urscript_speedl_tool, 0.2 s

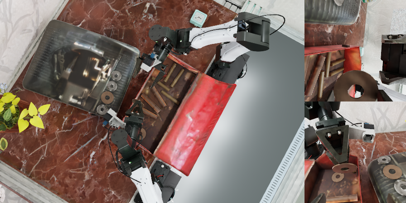R -35 1097 205, -52 21 -83, -84 6 54, 74. L -60 1128 108, 19 36 91, 10 -93 35, 51. Camera 1292, 0 99 11, 100 0 0

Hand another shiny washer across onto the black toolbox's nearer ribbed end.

speedl(in_tool([0.015, -0.033, 0.001, 0.03, 0.24, 0.02]), a=5) # right
rq_move(54) # right
speedl(in_tool([0.002, 0.047, 0.025, -0.36, -0.03, -0.11]), a=5) # left
rq_move(147) # left
